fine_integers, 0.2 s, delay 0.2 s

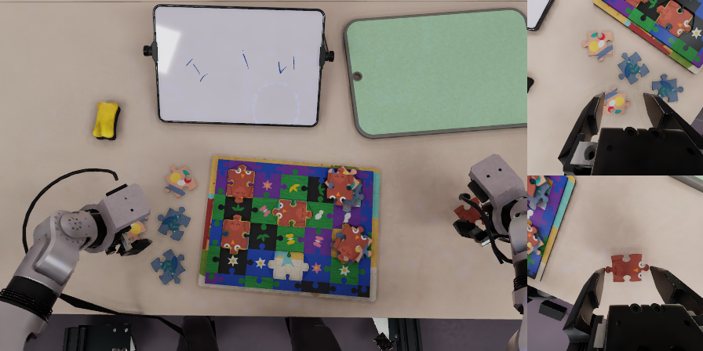R 280 -341 55, 24 14 -96, 47 -88 -1, 67. L 275 210 40, 20 -39 -90, -88 -47 1, 59. Camera 151 -1 859, 24 0 -97, -2 -100 -1
28030,-34106,5453,-29419,-7389,-4121,6738,27525,20959,3970,24426,-14700,5550,5897

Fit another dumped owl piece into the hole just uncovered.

27865,-37234,4602,-30210,-4618,-4244,6113,26990,15028,4380,24796,-13824,5860,5593
